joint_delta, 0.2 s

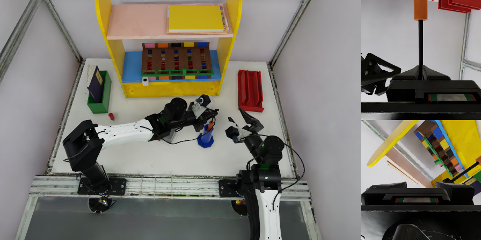R joints 0 10 26 -16 -25 -50, 205 -235 292, 91 42 1, -27 59 -76, 50. L joints -59 96 64 20 11 1, 235 -159 256, 34 -92 -20, 94 34 0, 6. Camera -198 -24 969, 49 -1 -87, 1 -100 1

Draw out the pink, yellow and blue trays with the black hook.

R514488475545473428499 L502460578380502500494
